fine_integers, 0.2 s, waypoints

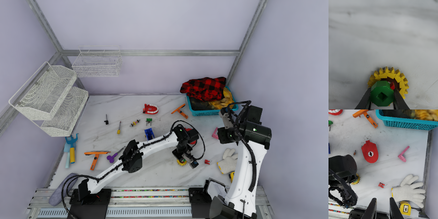R 215 -344 290, 49 9 -87, 17 -98 0, 18. L 191 -191 31, -18 -17 -97, -60 80 -2, 29. Camera -105 -70 883, 62 -1 -79, -1 -100 1
21470,-34362,29026,-29816,-2615,-8001,1827,19108,-19149,3063,9117,-27611,1485,2876

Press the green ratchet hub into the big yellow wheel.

21432,-34293,29019,-29742,-2658,-7999,1790,19143,-18437,468,9265,-27785,625,1336
